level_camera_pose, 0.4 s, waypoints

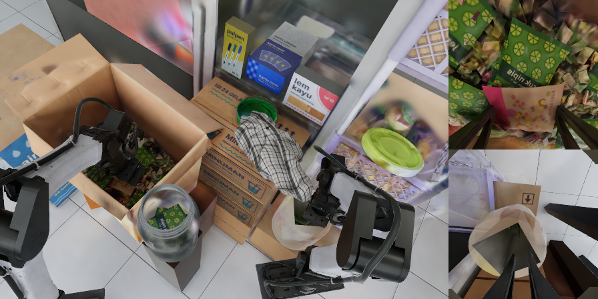R 343 887 302, 9 100 -4, -51 1 -86, 18. L -218 841 404, 7 98 16, 92 0 -40, 83. Camera 1297, 7 86 51, 100 -8 0
R586722326509600496449501414018 L445710351507598516592500460083

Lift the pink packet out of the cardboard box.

R581690331497595531487531406032 L446705350507598516592500460078
